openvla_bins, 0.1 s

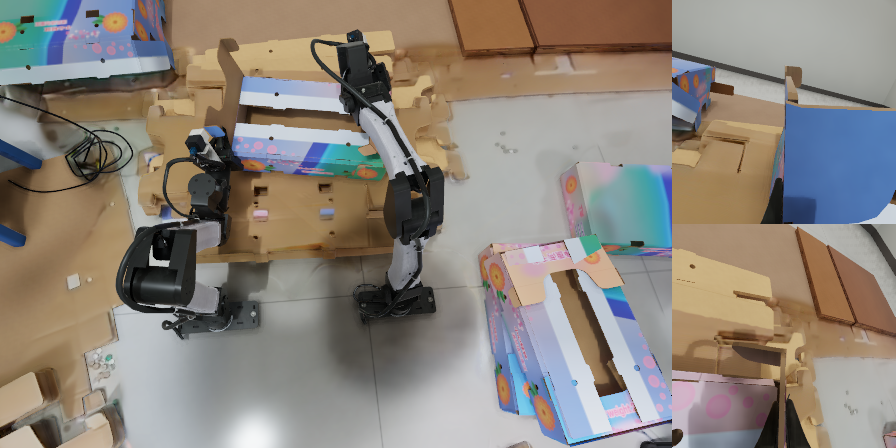R 101 -372 948, 34 -54 77, 87 -12 -47, 3. L -277 -221 918, 2 -97 23, 97 -3 -23, 3. Camera 1017, 3 -36 -93

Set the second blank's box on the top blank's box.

128 127 126 128 128 128 0 128 127 126 128 128 128 0
